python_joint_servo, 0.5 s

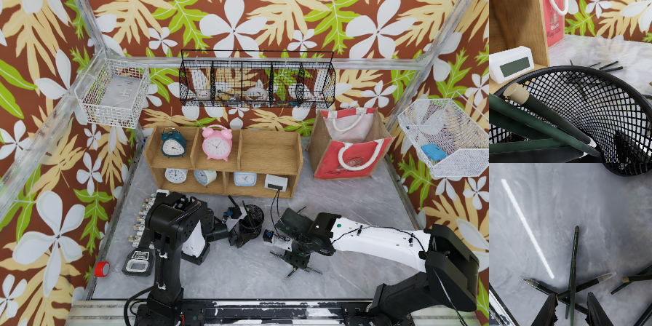R joints 56 87 54 -46 -1 -13, 162 -59 58, 9 17 -98, 93 -37 2, 30. L joints -20 117 20 81 48 12, 282 66 47, 34 -92 -19, -94 -35 1, 83. Camera -124 97 872, 64 -1 -77, 0 -100 1
right.servo_j([0.971, 1.521, 0.949, -0.794, -0.015, -0.220])
right.gripper.move(0.030)
left.servo_j([-0.358, 2.049, 0.347, 1.414, 0.832, 0.212])
left.gripper.move(0.083)

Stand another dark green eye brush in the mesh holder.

right.servo_j([0.956, 1.564, 0.995, -0.835, -0.030, -0.237])
left.gripper.move(0.078)
